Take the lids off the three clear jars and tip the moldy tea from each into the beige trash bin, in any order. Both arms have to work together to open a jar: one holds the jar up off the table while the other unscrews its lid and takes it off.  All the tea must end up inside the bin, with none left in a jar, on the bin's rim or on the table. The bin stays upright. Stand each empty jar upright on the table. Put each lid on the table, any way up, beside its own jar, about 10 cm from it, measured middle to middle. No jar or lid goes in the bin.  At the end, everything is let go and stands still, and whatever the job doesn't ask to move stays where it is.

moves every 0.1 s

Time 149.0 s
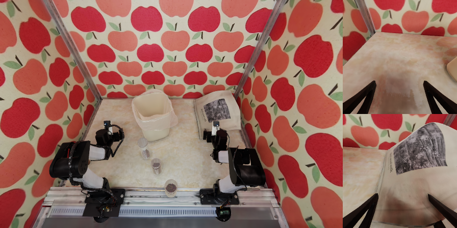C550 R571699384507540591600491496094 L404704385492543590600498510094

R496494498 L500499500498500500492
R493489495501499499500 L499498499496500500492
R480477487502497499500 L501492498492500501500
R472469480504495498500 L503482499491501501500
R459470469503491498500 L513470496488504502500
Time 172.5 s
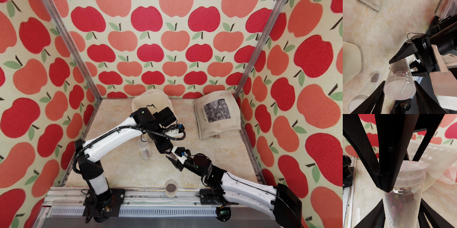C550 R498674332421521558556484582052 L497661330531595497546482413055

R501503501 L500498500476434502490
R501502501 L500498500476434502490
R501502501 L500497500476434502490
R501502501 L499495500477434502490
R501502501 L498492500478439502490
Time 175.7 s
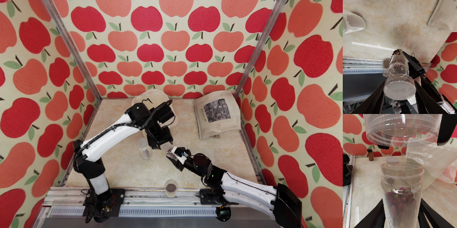C550 R499675332422522558556483581052 L495654329534594495591469529055

R499498500 L499502501
L499502501
L499502501
hold
L499502501
L493502504500498502490
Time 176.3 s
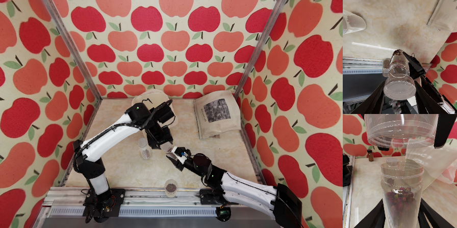C550 R499675332422521559556483581052 L494654329533594495591469529055

L486501507501497502490
L469501515501493503490
L456499519502490504490
R496494502497502502490 L439496523504486504490
R492488505494503504490 L429494524505484504490
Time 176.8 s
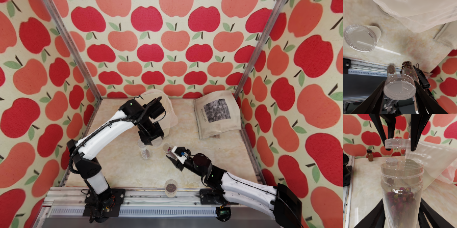C550 R499675333422522559557484581052 L480658338527596499587477544055

R483473514487508509490 L425500525504482505490
R474457521482513515490 L426506526503482506490
R464444528476519521490 L430516526500482507490
R460442533471523525490 L434522527498481506490
R459444538470526528490 L440527531498482505490
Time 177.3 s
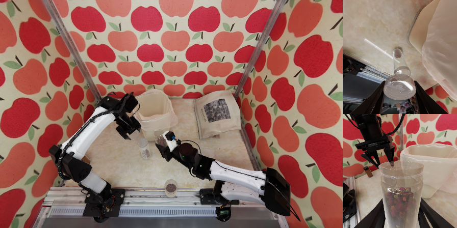C550 R486661340427523565568508573052 L452663349517598502572486569055

R460446540470529531490 L445529535499483505490
R460452542471530534490 L452535540499485504490
R460456543472531536490 L456543545498486505490
R460460546474531540490 L461550548498489505490
R460463547476532542490 L465552550499491505490
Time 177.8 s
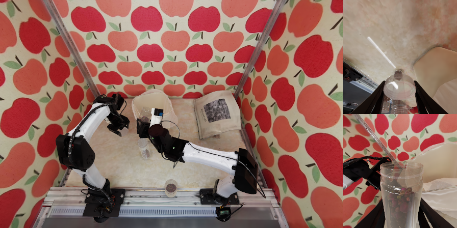C550 R463637360446517582570563533052 L429682366510599498549497587055

R461470550479532546490 L471555550501493505490
R462476552481531549490 L474557550502495505490
R468488553485530552490 L480557546502497505490
R473497555488528554490 L484556543503498506490
R486502549492525556490 L489548535504500505490
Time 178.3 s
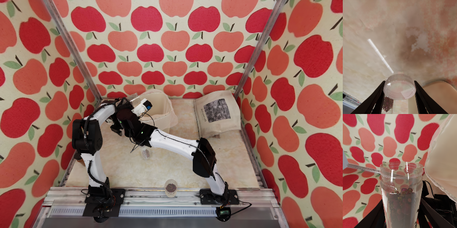C550 R444628380470505595520598501052 L420707381504600493542505591055

R498502547496523558490 L493540530505500504490
R515491535502520560490 L495528521505500503490
R523478524507517563490 L496522513504501502490
R532465511512515565490 L498515506503501501490
R536456504516513566490 L498511504
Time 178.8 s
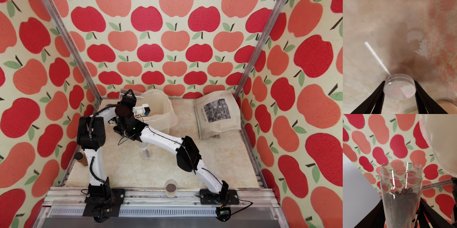C550 R448624392497487599450586509052 L418717386502600497541502591055

R544457497518512566490 L499507503
R550462493518511565490 L499505503
R550475491516510559490 L499504501
R547484490515508554490 L499504500
R536495492511506541490 L499503499
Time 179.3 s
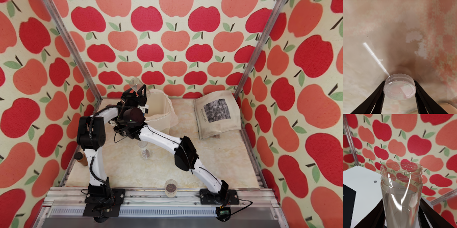C550 R465609388527475593408523532052 L418718387502600499541500591055

R525502495508504529490 L499503499
R512505500504502516490 L499503499
R503505503502501506490 L499503499
R498504505 L499503499
R495504506500500497490 L499503499
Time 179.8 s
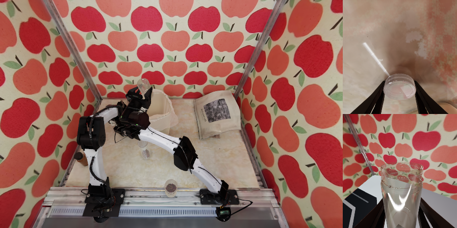C550 R472609386536477591407498536052 L418718387502600499541500591055

R493504506499499495490 L499503499
R492505507499499494490 L499503499
R491505507499499493490 L499502499
R492504506498499492490 L499502499
R492504506498500492490 L499502499
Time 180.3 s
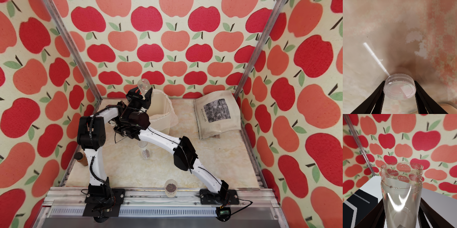C550 R472610386536477591407496536052 L418718387502600498541501591055

R492503506498500492490 L499502499
R493500506499500493490 L499502499
R492501506499499492490 L499502499
R491503506498499492490 L499502499
R491505507498499491490 L499502499
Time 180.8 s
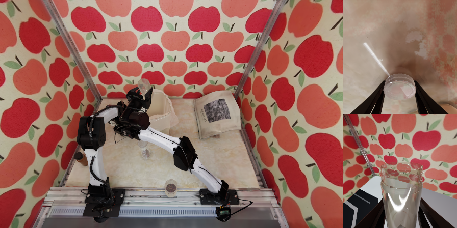C550 R472609386536477590407495536052 L418718387502600498542501591055

R492503506498500491490 L499502499
R492502506498500492490 L499502499
R493500506499499492490
R492501506499499492490
R491502506498499491490
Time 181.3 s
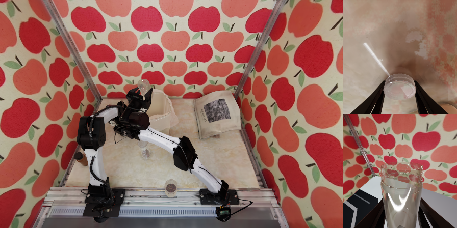C550 R472610386536477591407496536052 L418718387502600498542501591055

R492500506499499492490
R493501506499499492490
R493500506499499492490
R493500506499499492490
R493499505499499492490
R493499505499500492490
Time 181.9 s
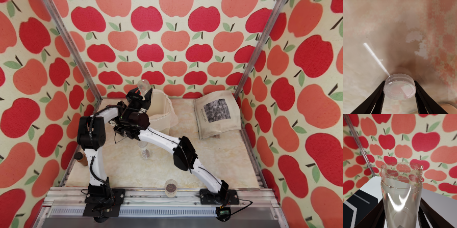C550 R472611386536478591407496536052 L418718387502600498542501591055

R491496501497499487509 L499502499499500501533
R489493496495498482500 L499501499499500501533
R485489486492497470500 L499500498499500501521
R485481476490496460500 L500499497
R486473466489494449500 L500492497
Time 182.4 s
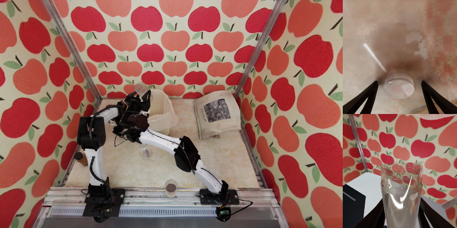C550 R469613383530479593409522534053 L418718388501600499542500591086

R487470462489493441500 L500485497
R490473469493494434500 L501477498
R490478478496495430500 L502469500
R494482483500498429500 L502470502
R498481484503500430500 L502473500
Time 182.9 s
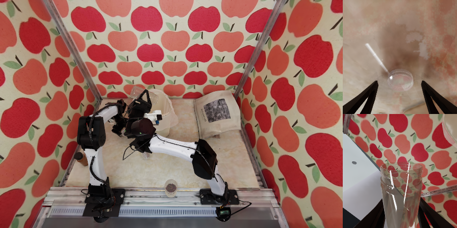C550 R470606371510475596444579526053 L418715387500600497542503591086

R499486482504503433500 L502478499
R498491481505506436500 L502480500
R483511484503507437500 L502481502
R469531486500507437500 L502482503503499499500
R454548492498505439500 L502482503503499499500
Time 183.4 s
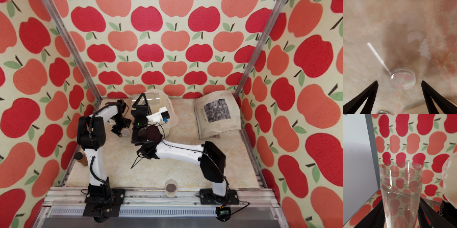C550 R471608365500473596508596527053 L418714386500600495542505590086

R443561498497504440500 L502482504503499499500
R436573503497501441500 L502482504504499499500
R434577505498499443500 L502482504504499499500
R436574504499496447500 L502482504504499499500
R438572504500494451500 L502482504504499499500
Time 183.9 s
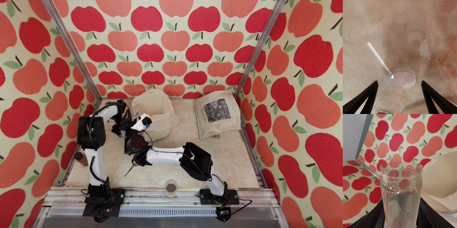C550 R452635366490481598563575521053 L418714386500600494542505590086

R439571503500492455500 L502482504504500499500
R440569503500491458500 L502482504504499499500
R442571502500489460500 L502481504504500499500
R444573501500488461500 L502480504504501499500
R448577501500487463500 L500469504506508500500
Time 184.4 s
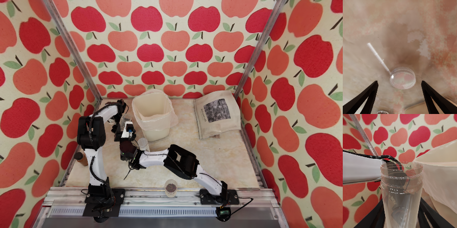C550 R436659369477489597586544525053 L418714386500600494543505590086

R450580500500486465500 L498457504508514500500
R454582499499485468500 L499435501512527502500
R457582499498485470500 L500416499516537503500
R465575499498486474500 L507403490518546505500
R471568498498487478500 L515401483517553506500
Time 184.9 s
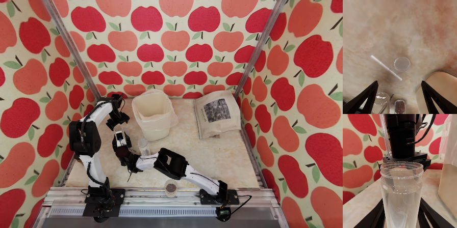C550 R420692369461503592592510539053 L416694385497600508573497569086

R479556497498490483500 L525408471514557508500
R485545498498493488500 L535416463511560508500
R490534499499495492500 L542427454509562508500
R492527499499496495500 L544433448508562508500
R494521499499497496500 L549444444506563507500
